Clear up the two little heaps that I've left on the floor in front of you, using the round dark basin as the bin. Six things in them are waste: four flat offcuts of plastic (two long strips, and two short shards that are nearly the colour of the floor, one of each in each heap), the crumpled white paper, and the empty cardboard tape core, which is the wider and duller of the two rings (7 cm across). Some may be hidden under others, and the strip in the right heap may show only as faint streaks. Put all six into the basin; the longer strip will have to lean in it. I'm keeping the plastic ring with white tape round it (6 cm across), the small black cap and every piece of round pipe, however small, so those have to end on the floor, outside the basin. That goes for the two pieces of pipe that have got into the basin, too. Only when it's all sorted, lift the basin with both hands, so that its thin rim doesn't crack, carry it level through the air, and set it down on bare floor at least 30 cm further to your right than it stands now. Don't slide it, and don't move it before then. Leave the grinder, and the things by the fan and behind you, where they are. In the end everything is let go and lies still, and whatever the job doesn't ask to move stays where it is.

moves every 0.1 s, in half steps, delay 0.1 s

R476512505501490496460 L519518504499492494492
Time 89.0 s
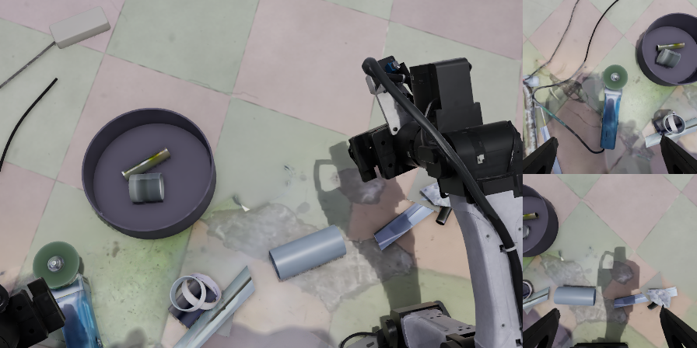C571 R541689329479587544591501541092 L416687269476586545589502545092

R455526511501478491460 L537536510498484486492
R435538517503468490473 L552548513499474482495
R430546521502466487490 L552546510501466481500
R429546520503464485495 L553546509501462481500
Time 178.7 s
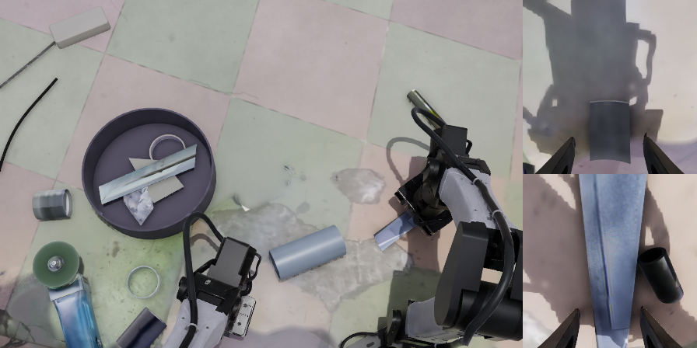C571 R573765321500600502558502419054 L481763275501600504595500470059

R503506500 L499516494493500502500
R502506501 L499514494493500502500
R502506501 L499514494493500502500
R502508501 L499514494493500502500
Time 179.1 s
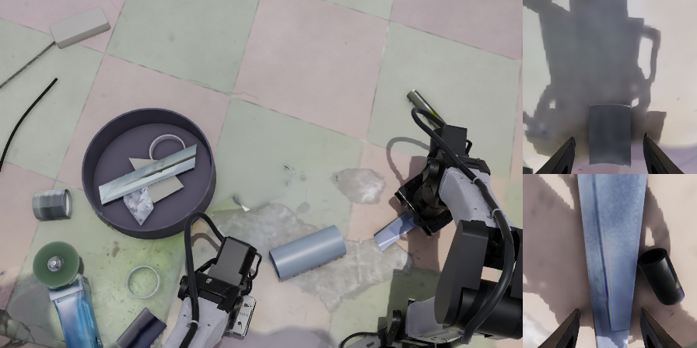C571 R573766321500600502558501419054 L481765274500600503595501470059

R502508501 L500510497
R503506500
R503506500
R502506501
R502508501498498499460 L502502501500500500460
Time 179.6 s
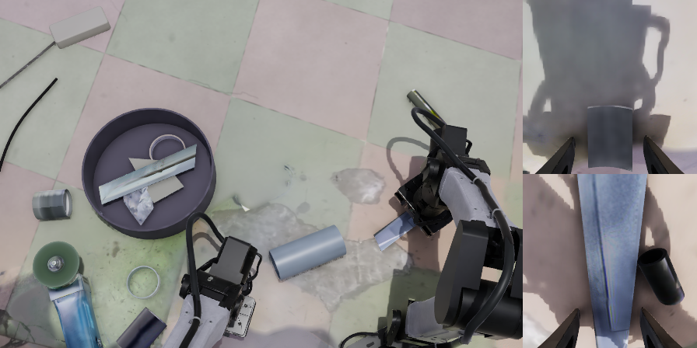C571 R573766321500600502558501419054 L481766274500600501595501470059

R502506501498498499460 L502502501500500500460
R500506500497498500479 L496502502499498502480
R498506499499498502479 L496502502500498500480
R497506500499498502479 L496502502500498500480
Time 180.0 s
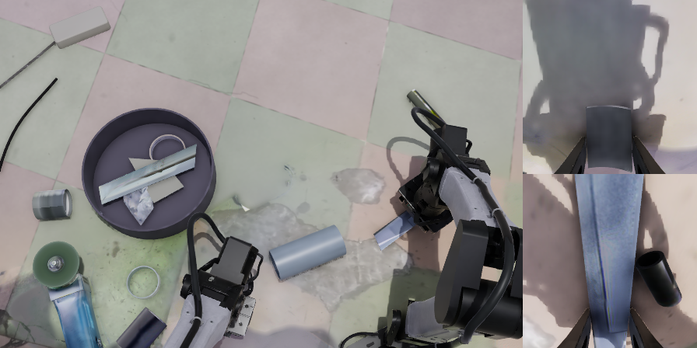C571 R574766321501600502558501419033 L482766274500600501595500469039

R497506500
R497506500
R497506500
R497506500
R498506499
R497506500
R497506500
R497506500
R497506500 L493462510511498498490
R497506500 L490424517522498494490
R497506500 L472400549526498492490
R497506500 L459390579528498493490
R497506500 L453412595524500495490
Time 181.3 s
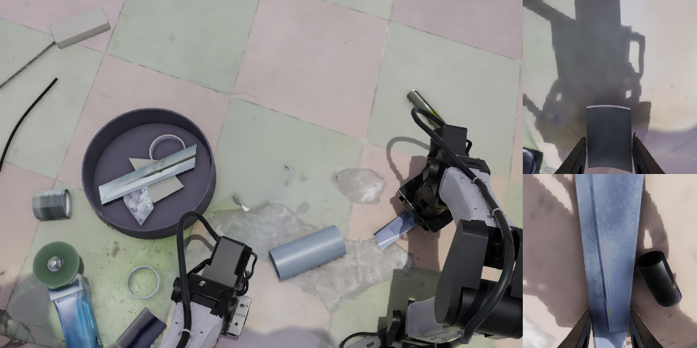C571 R574766321501600502558501419033 L479758276501600506596500472039

R497506500 L454432590521504495490
R497506500 L456452574512506497490
R497506500 L455460571510506497490
R497506500 L459460574510508497490
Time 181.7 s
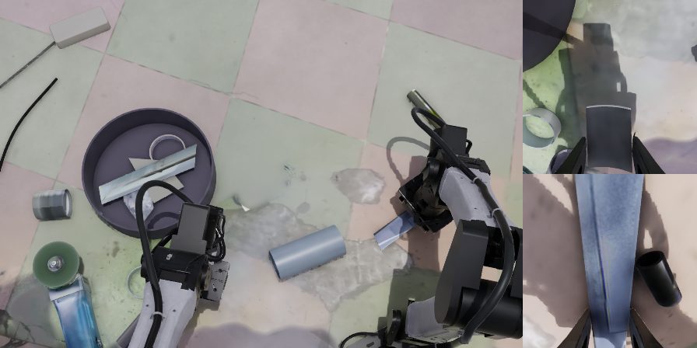C571 R574766321501600502558501419033 L471749290502599514597502475039

R497506500 L460458575512508497490
R497506500 L460458575512506497490
R497506500 L459456574511506495490
R497506500 L460458572511506495490
